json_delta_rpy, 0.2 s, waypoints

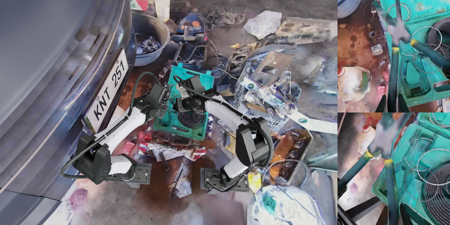R 304 26 460, 24 53 -81, 38 -82 -43, 13. L 293 113 477, 57 -7 -82, -36 -91 -18, 13. Camera -186 33 1276, 49 3 -87, 8 -100 1

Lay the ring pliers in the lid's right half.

{"right": {"position": {"x": 0.8, "y": -1.6, "z": -2.5}, "rotation": {"roll": -0.7, "pitch": 0.1, "yaw": -0.2}, "grip": 0.00}, "left": {"position": {"x": 1.1, "y": -1.9, "z": 0.4}, "rotation": {"roll": -0.5, "pitch": 0.1, "yaw": -0.5}, "grip": 0.35}}
